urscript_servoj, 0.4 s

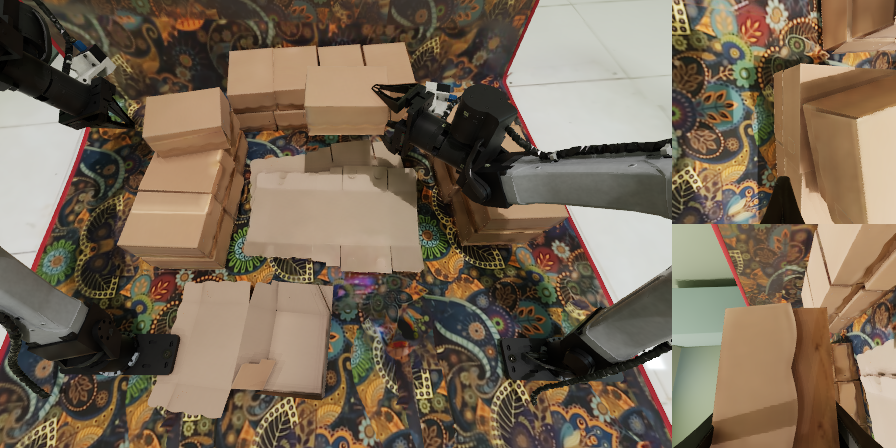R joints 35 103 55 45 -15 90, 405 -66 229, 65 76 -5, -5 -3 -100, 65. L joints 12 108 99 -67 21 6, 411 423 177, 29 -30 -91, 0 -95 31, 0. Camera -33 1 617, 45 1 -89, 1 -100 -1
servoj([0.6113, 1.7946, 0.9534, 0.7850, -0.2584, 1.5744]) # right
rq_move(78) # right
servoj([0.2018, 1.8775, 1.7241, -1.1707, 0.3611, 0.1098]) # left
rq_move(255) # left

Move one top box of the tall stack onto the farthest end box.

servoj([0.2291, 1.7753, 0.9241, 0.8252, -0.7297, 1.5674]) # right
rq_move(85) # right
servoj([0.1974, 1.8916, 1.7334, -1.1862, 0.3635, 0.1018]) # left
